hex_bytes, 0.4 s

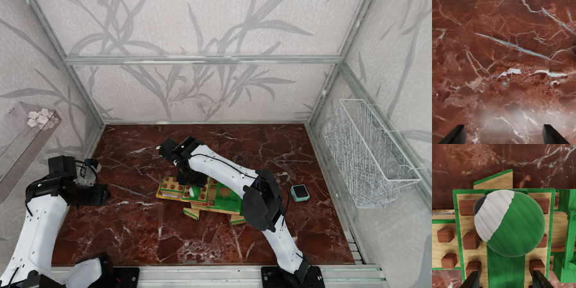R -79 727 424, 6 98 21, 99 -2 -16, 46. L -412 705 359, 0 91 42, 100 0 0, 67. Camera 876, 0 77 64, 100 1 0

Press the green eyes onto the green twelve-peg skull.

80A7F97FF80080280180880080080080080080046A
